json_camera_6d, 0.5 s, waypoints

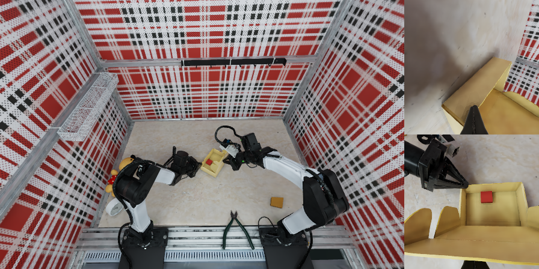R 120 138 850, -64 27 72, 51 -54 67, 0. L -12 171 949, 63 -6 77, 29 -91 -31, 0. Camera 884, -2 -64 -77
{"right": {"position": [0.120, 0.138, 0.850], "rotation": [-0.565, -0.798, -0.211, 0.515, -0.541, 0.665], "gripper": 0.000}, "left": {"position": [-0.012, 0.171, 0.949], "rotation": [-0.720, -0.414, 0.557, 0.286, -0.908, -0.305], "gripper": 0.000}}

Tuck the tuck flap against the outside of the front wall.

{"right": {"position": [0.098, 0.129, 0.870], "rotation": [-0.637, -0.765, -0.090, 0.542, -0.528, 0.653], "gripper": 0.000}, "left": {"position": [-0.010, 0.175, 0.950], "rotation": [-0.718, -0.409, 0.563, 0.290, -0.911, -0.292], "gripper": 0.000}}
